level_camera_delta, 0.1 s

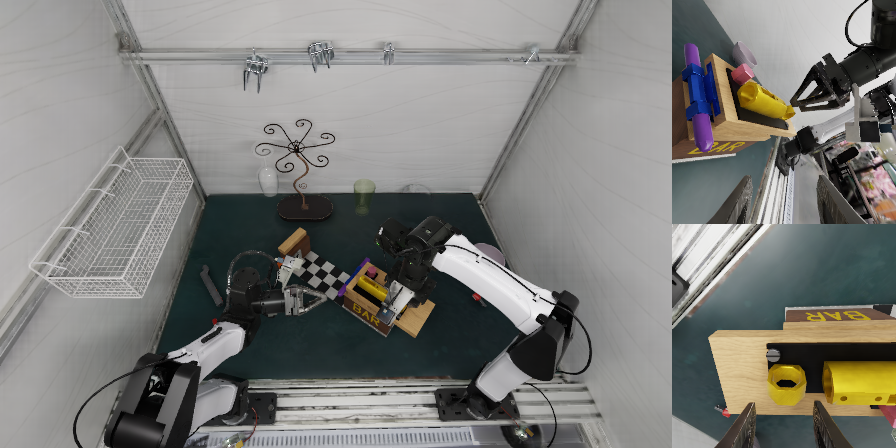R 173 686 339, 1 100 -1, -79 1 61, 41. L -31 694 345, 99 6 14, 13 -83 -54, 45. Camera 887, 1 76 65, 100 -1 0

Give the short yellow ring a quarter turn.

R499505500501502499499 L500500500500500500500
